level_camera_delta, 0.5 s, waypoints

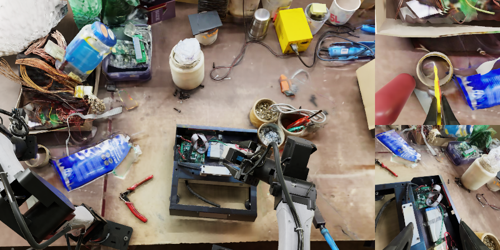R 118 816 236, -67 53 52, 40 -33 85, 58. L -476 916 272, -9 98 18, 99 7 11, 4. Camera 1019, 0 93 36, 100 0 0

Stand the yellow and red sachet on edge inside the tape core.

R500501501500501499501 L510528504500500499496
